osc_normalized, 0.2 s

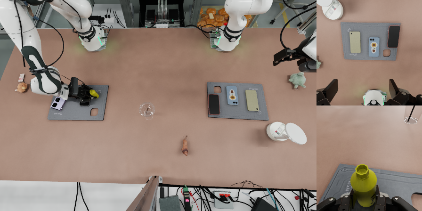R 449 -438 37, -14 75 -65, 98 18 0, 36. L 492 540 488, -18 4 -98, -1 -100 -4, 89. Camera 885 49 1048, -34 -3 -94, -3 100 -3

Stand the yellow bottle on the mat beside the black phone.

[0.000, 0.000, 0.000, 0.000, 0.000, 0.000, 1.00, 0.000, 0.000, 0.000, 0.000, 0.000, 0.000, -1.00]
